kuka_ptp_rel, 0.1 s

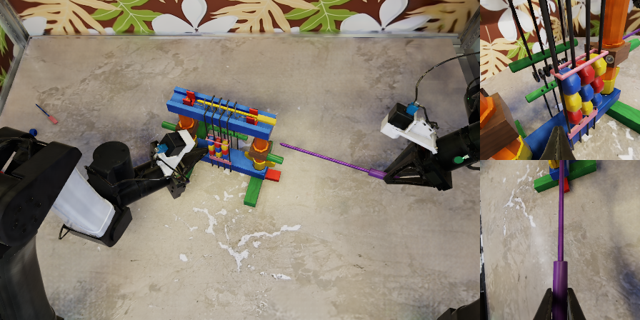R joints -15 105 73 -72 -40 -82, 294 -268 105, -5 67 -74, 87 -34 -36, 14. L joints -19 118 29 76 35 18, 361 79 69, 56 -81 -19, -83 -54 -16, 0. Camera -6 -5 720, 48 1 -88, 1 -100 -1

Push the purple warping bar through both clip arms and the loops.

R: PTP_REL {A1 0.61, A2 0.27, A3 0.40, A4 -0.07, A5 -0.05, A6 0.43}
R: GRIP(0.0)
